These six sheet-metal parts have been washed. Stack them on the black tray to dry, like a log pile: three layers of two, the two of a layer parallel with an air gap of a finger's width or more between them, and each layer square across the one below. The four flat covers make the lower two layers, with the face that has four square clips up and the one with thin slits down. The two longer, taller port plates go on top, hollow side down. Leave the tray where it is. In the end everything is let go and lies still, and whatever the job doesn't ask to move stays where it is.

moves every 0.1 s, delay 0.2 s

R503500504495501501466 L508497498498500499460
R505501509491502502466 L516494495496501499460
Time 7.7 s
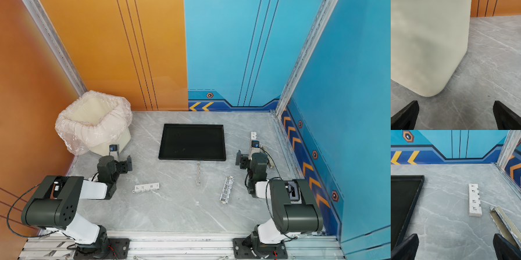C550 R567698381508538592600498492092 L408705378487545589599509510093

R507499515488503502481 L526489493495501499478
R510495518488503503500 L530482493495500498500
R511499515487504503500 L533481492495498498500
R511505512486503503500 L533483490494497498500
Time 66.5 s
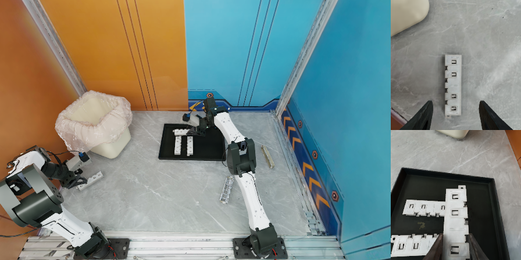C550 R491698413424564508498486599031 L376702349533591526565498424058

hold
hold
hold
R498509499501500501490 L500511502
R496516499502500501490 L499521503
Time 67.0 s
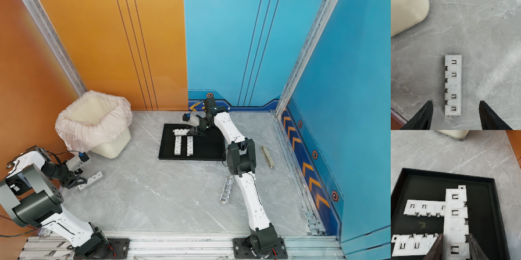C550 R491698413424564508498486599031 L376702349533591526565498424058

R494522498 L499527503
R493522501504499502490 L499527503
R493520503504500502490 L498521504
R495517503503500502490 L497517504
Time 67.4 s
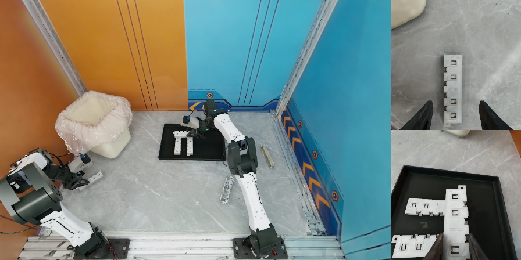C550 R490702411424564507498486599031 L376708349534591525565497424058

R496509504503501502490 L498511503
R497507504 L500510502
R497509502 L501510501
R497512501 L501512500
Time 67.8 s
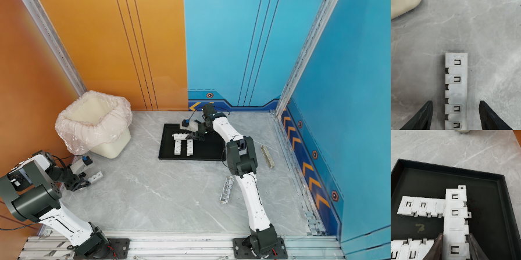C550 R489705411423563509497483599031 L375712350533591526565498424058

R497515500 L502513500
R497516500 L502513500
R498514501 L502510500
R499512500 L502507500
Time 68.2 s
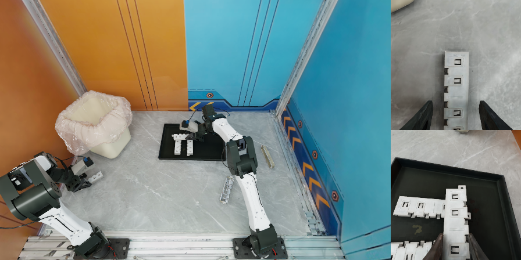C550 R488706411423563510497482598031 L375714350533591526565498424058

R499512500 L502504500
R500512499 L502504500
R500512499 L503504499
R500513499 L502503499
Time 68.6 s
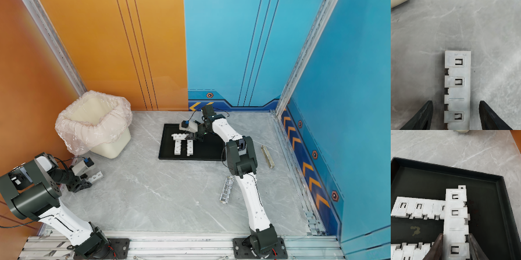C550 R488707412423562510497481598031 L375715350533591527565498424058

R500511499 L501502499
R499509500
R499507500
R500506500
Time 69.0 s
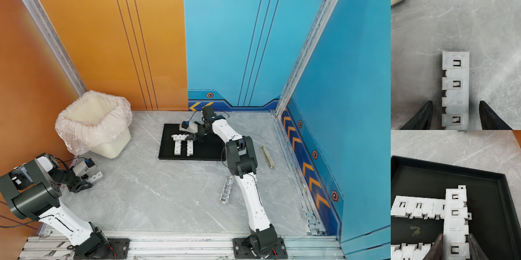C550 R488708412423562510498482598031 L376716350533591526565498424058

R500506499
R501506499
R501506499
R501506499
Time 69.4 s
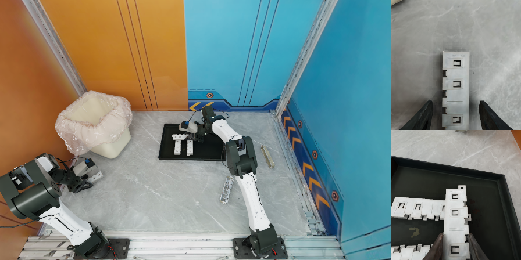C550 R488708412422562510499482598031 L376716350533591526565498424058

R501506499
R501505499
R501505499
R500504500
R500504500
R500504500
R500502500
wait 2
R500500500500500499524 L500500500500500500466
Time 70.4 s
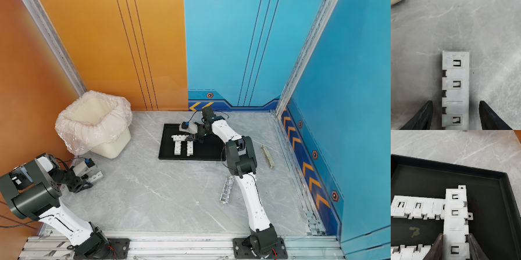C550 R488709412423562510498483598031 L376716350533591526565498424058

R500501500500499499524 L500500500500500500466
R500500500500499499517 L500500500500500500481
R500498500 L500500500500500500493
R500496500 L500500500500500500494
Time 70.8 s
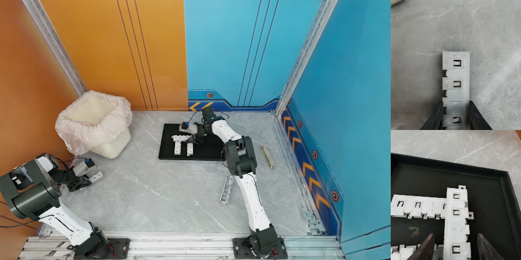C550 R488710412423563510499483599054 L376716350533591526565498424031

R500496500 L500500500500500500494
R498487499 L502492498500500500504
R497480497 L505484495
R494468495 L508472492
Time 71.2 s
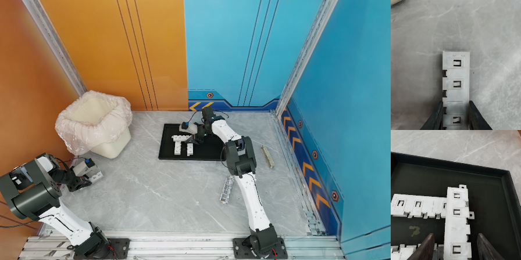C550 R488710411423563509498484599054 L376716350533591526565498424031

R492458493 L511461489
R491444491501502501509 L525456490501504501500
R491431489501504501509 L537457491501507501500
R499435484500510501506 L547467493500508500500
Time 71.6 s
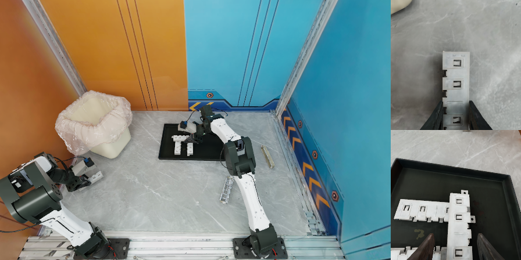C550 R486707410424564507497485599055 L378711348533591526565498424031

R507443480499515501500 L549476493499507500500
R514457477498518501500 L548483493498505499500
R516469482499520501500 L545485495499503499500
R517478486500521502500 L543486497500503500500
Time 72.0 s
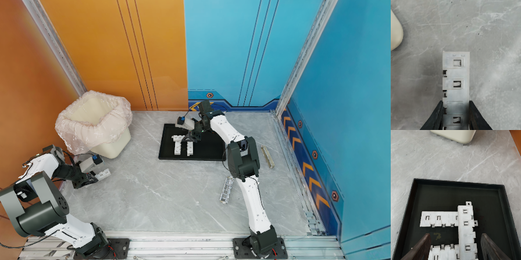C550 R487693402426567511505490599062 L394701347535591523555499416031

R517483487500521502500 L542486498500502500500
R517482487501522502500 L542486501500502501500
R517478488502522502500 L541486503500502501500
R517477488503521502500 L539487504500501501500
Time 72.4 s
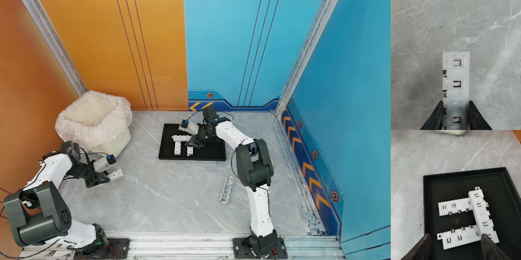C550 R492693394431570518521495598062 L407699346538591519549498413031

R518478487502521503500 L537488508501501501500
R519482486502522503500 L536488512502501502500
R519485486501522502500 L533487517503500503500
R519486486501522502500 L532485524505500503500
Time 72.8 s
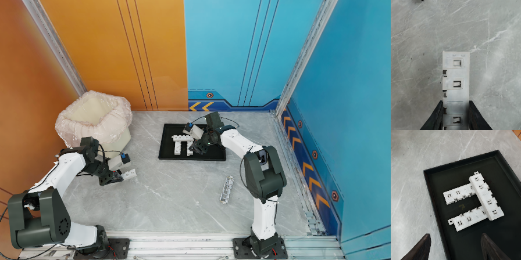C550 R499692386438573529541498591062 L424697346541591512541494409031

R519485486501522502500 L532485531505500503500
R519487486501522502500 L530487532505501502500
R520488485501522502500 L530488534505501502500
R521490484501522502500 L529488536505501502500
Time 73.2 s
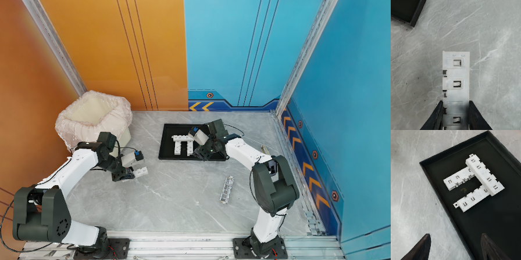C550 R504693379445575536555500584062 L435695350541591510537494407031

R521491485501522502500 L528488536506501502500
R521493484501522502500 L527489540506502501500
R521494484501523502500 L527489541506502501500
R521495484501522502500 L525489540506502501500
